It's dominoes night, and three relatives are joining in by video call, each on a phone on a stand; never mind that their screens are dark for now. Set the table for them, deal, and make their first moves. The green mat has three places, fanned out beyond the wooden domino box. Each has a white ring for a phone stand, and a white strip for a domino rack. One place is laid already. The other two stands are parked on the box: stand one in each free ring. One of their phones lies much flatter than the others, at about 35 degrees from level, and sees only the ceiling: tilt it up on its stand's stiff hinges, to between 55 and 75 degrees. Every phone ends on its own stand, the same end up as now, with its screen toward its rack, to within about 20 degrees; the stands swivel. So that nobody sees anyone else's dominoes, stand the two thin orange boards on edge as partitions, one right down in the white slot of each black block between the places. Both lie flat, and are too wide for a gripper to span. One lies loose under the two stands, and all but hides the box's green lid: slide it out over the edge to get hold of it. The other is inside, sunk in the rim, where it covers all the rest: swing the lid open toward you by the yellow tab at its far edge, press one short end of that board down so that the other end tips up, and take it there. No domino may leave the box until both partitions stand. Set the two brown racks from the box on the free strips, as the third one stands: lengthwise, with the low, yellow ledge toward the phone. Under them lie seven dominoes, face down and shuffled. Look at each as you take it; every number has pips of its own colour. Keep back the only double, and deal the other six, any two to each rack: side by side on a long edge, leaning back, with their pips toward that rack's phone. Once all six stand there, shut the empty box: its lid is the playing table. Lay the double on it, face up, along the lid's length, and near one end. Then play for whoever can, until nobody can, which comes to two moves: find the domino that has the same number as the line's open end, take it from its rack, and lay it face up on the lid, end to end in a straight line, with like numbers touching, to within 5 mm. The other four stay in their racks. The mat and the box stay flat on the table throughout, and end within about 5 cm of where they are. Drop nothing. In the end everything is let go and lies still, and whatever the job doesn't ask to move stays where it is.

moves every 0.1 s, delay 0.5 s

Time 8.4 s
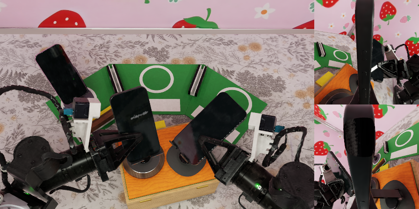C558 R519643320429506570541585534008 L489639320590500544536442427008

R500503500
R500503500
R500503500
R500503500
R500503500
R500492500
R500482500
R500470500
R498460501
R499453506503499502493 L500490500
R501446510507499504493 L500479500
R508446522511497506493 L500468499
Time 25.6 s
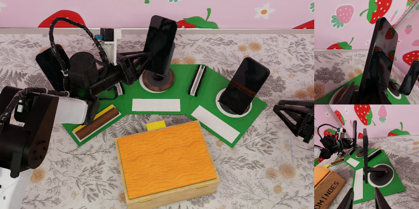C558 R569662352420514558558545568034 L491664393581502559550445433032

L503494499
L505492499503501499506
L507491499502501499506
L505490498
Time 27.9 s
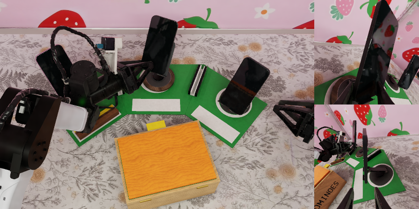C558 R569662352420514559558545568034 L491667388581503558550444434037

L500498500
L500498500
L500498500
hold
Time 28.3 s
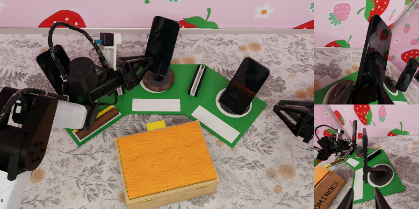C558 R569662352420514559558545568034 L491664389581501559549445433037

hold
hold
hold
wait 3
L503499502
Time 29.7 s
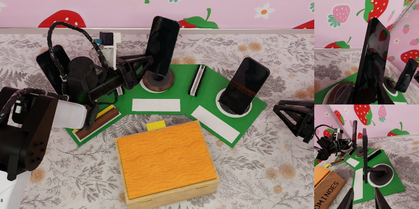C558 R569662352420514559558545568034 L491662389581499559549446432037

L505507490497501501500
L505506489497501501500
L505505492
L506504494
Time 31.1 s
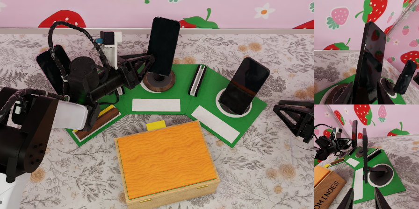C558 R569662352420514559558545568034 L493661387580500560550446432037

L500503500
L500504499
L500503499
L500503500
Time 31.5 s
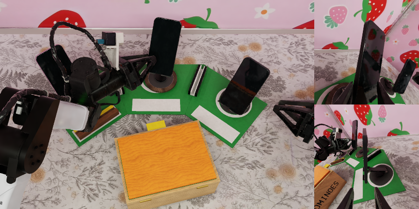C558 R569662352420514559558545568034 L493661387581500559550446432037

L500503500
L500503500
L500503500
L499503501
L500503500
L500503500
L500503500
L500503500
L500502501
L500502500499500500511
L500502500499500500511
L493499495500499500506
L486495490
L481490486502497501500
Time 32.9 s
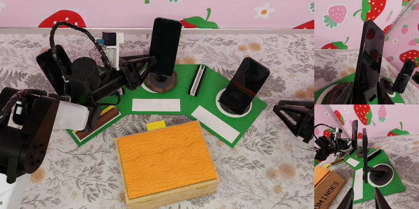C558 R569662352420515559558545568034 L493661387581500559549446432040

L482475486506496502500
L487464494509491507500
L492462500509486513500
L498471505507482517540
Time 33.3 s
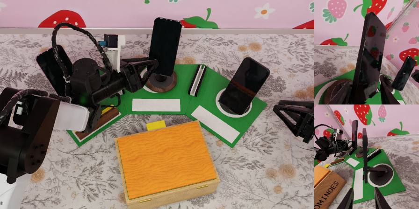C558 R569662352420515559558545568034 L493666384582505557549442435048

L501483506504480520540
L503496506501478522528
L499504507499477523509
L494505509499475523505
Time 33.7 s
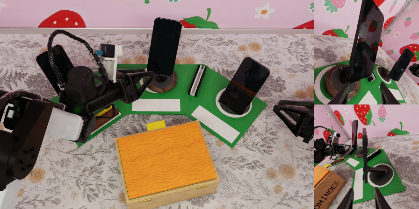C558 R569662352420515559558545568034 L491661379578511562557447437058

L492501511500475523500
L493494512502474523500
L495487513503475522500
L496484514504475522500
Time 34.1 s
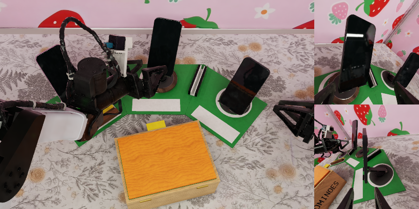C558 R569662352420515559558545568034 L496659377567523570572459444095

L496484514504475522500
L493489521503477518500
L491501526502480515500
L488517531500485511500
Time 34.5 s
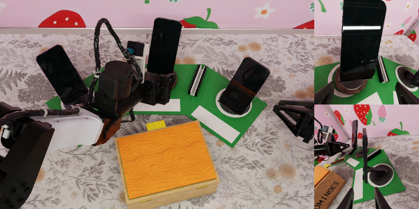C558 R569662352420515559558545568034 L500663377544541580590479462095

L487528530498489509500
L487525524498492507500
L485514523500494504500
L484504523502494502500
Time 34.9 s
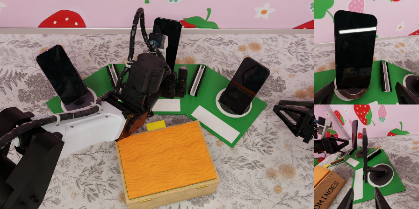C558 R569662352420515559558545568034 L505657381526541587596493475095

L486501521503495501500
L485503517503496501500
L484505513502496502500
L486505511502497501500
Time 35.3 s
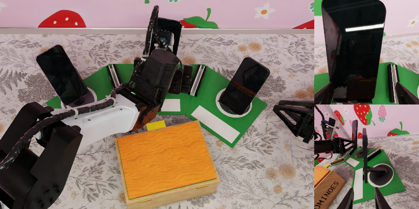C558 R569662352420515559558545568034 L504664386520546586598498478095

L487505511502497501500
L486504510502497500500
L484504510502497500500
L483504510502497500500
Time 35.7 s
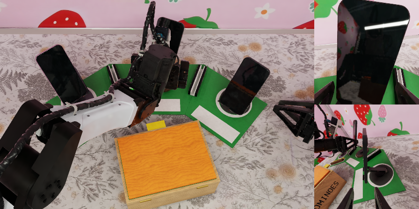C558 R569662352420515559558545568034 L502663388518545587598499480095

L485503509502497500500
L489500509503497500500
L492499508503497500500
L492498508503497500500
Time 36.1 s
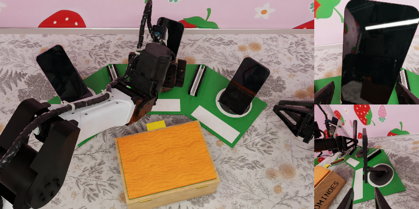C558 R569662352420515559558545568034 L500664389518546587598499480095

L492499508503497500500
L492499507503497500500
L493498507503497500500
L493499507503497500500
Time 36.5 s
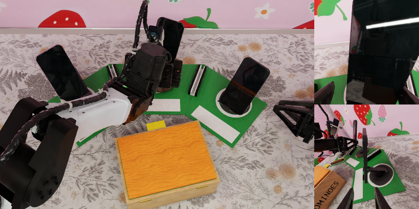C558 R569662352420515559558545568034 L499665390518547587598500480095

L494501505502497500500
L495502503
L496502502
L496502501
L497502500
L498502500
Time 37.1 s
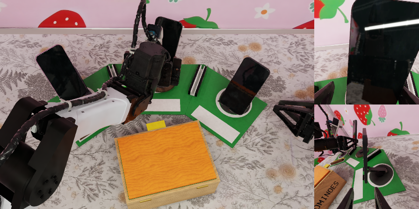C558 R569662352420515559558545568034 L498664391517544588598499481095

L498502500
L499502499
L500503499
L500503499
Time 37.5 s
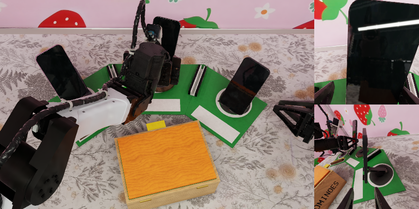C558 R569662352420515559558545568034 L497664391516543589598500482095

L500502499
L500503499
L500502499
L500502499
L500502499
L500502499
L500502499
R496500496508498496500 L504500495
R492501491515497492500 L508498491
R489500488521495489500 L506493483
R487498488526494487500 L504487475
R485494489529493485500 L500477467499502500500
R484493488531492485500 L502456465502503498500
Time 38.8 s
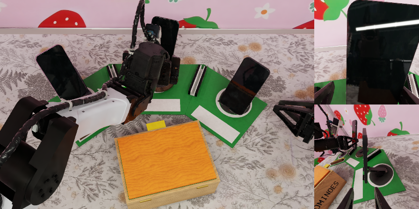C558 R569662351420514559558545568034 L497664392516543589598500483095

R485492488530493485500 L504442462502507498500
R487492489528493486500 L505441460500511499500
R488492491524494488500 L505453462497513501500
R488493491525493487514 L505465459493517504500
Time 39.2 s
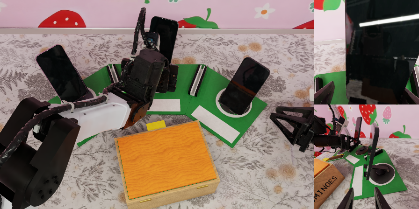C558 R565664347420512558559525577034 L494671384512551585599505484095

R486495489526492486514 L504475455489521507500
R484496487528492486508 L503481451486524509460
R484497486529491485500 L503480450486525510460
R484497486529491485500 L502481451486525510474
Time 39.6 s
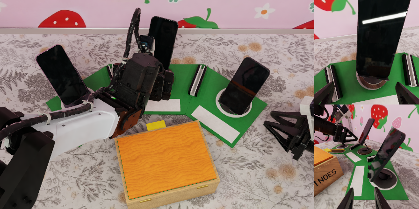C558 R562663344418510556557500582037 L491658374515552584598505479095

R485495487530492485500 L499484452485525511494
R485495486530492485500 L498486453485525511500
R485496486530491486500 L498484454486526510500
R485496487529491486500 L500481455487526509500
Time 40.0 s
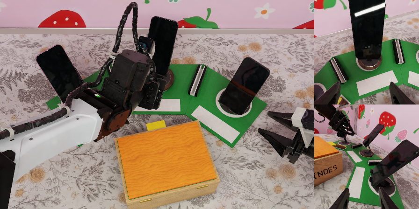C558 R559664341416508553551479583048 L490654364523564574593510464056

R485497487529491486500 L500479455488526508500
R485498486529491487500 L499480455488526508500
R486497485529491487500 L498482454488525509500
R486497485530491487500 L496485452488525509500
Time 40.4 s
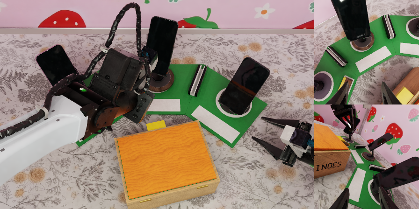C558 R555663337413507549540452578048 L486656352525579556582514445051

R486498485529491488500 L496487451488525509500
R486497485530491488500 L496490449489525509500
R486497485530491488500 L496491449489525509500
R487497485529491489500 L497495449489524509500
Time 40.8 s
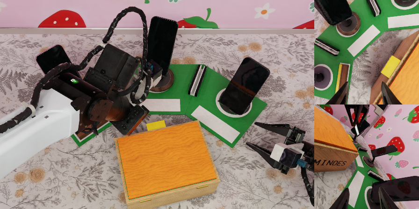C558 R550663333410507544525427563048 L483656340524590536565513425051

R488497487527492490500 L498498451490523508500
R490496489522493492500 L498498458491519506500
R490496490520494493500 L498501465493515504500
R490495490519494494500 L498502472494512503500
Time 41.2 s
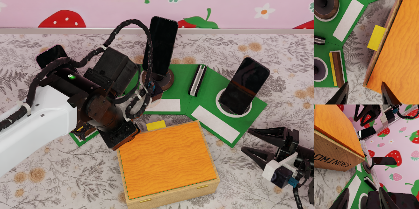C558 R547663330408507539514413547048 L479658330517596522550511414051

R491495491517494495500 L500502476496510502500
R492494492516495495500 L501501480497509501500
R494494494513496496500 L502498483497508500500
R492494494512496497500 L503495486498506498500
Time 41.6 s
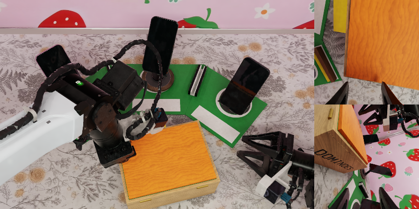C558 R544664327406507535503404528048 L477661320510599510534506406051

R491495495511496497500 L503495486498505498500
R490495495512496497500 L503495486498505499500
R490496496513496496500 L503495486497504499500
R490496496512497496500 L503495486497504499500
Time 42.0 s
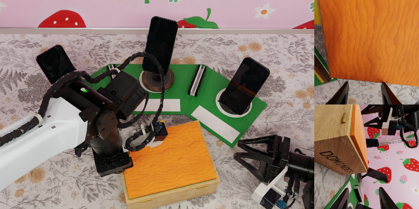C558 R542664325406507532498401516048 L476663317507600507529505404051

R493497498509498497500 L503496486497504499500
R496496499506500498500 L503495489498503498500
R499496501505501499500 L503493496500501497500
R499496501504501499500 L503494501501500497500
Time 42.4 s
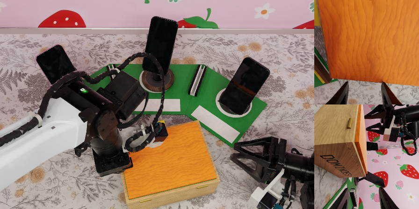C558 R539664323404507529494400506048 L476663316507600507527505404051

R499495502504500499500 L502497502
R499496501 L501500502
R499496501 L501500503
R499497501 L501500503
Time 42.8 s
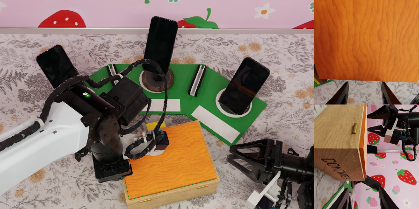C558 R538664322404507528493400502048 L476663313507600504523502403051

L501500502
L501500502
L501500502
L501500502
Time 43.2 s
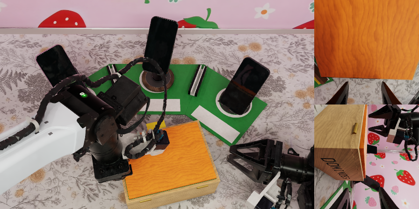C558 R538663323404507528492400499048 L477662313508600504523502403051

hold
L500503501499499501500
L500505500
L499508500498499502500
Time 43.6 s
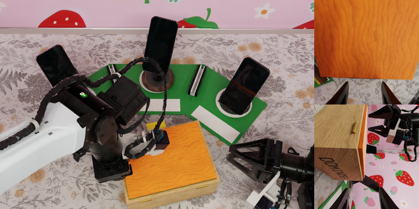C558 R537663323404507528492400498048 L477662313508600504523502403051

L499510499497499502500
L499510499497499502500
L499509499497499502500
L500508499497499502500
L500507499498499502500
L500507500
L500506501
L499505501
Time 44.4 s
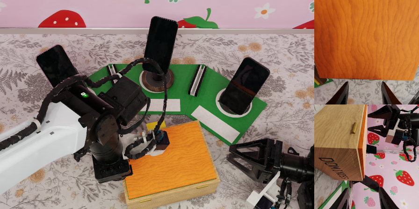C558 R537663323404507528492400499048 L477663313508600503523501403051

L500503501
hold
hold
R494499502 L500503501
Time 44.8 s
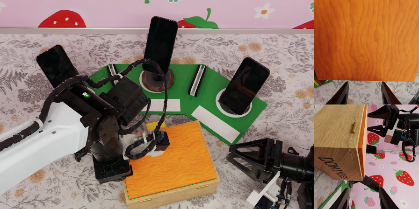C558 R537663323404507528492400498048 L477664312507600502523500403051

R487499504 L500507501
R482499506 L505507502
R482500507 L510507503
R489502507497503500500 L517505505
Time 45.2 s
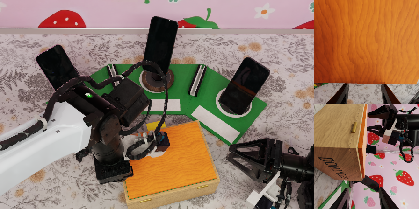C558 R537663323404507528492400498048 L477665312506600501524500403051

R496504505496503500500 L526504507
R501505504496503500500 L523504506
R502505503497502500500 L522504506
R501505502497502500500 L520503505
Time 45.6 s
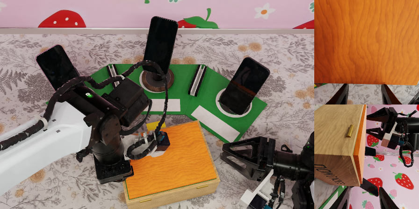C558 R532661323404507525492400496048 L477665313506600501525499403051

R501504502497502501500 L521503505
R501504501497501501500 L517503503
R501504501 L514503502
L513502502
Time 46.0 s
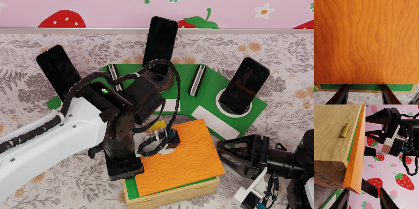C558 R531662324404507527491400497048 L483665314504600501525500403051

L515502502
L515502501
L514501501
L513501501
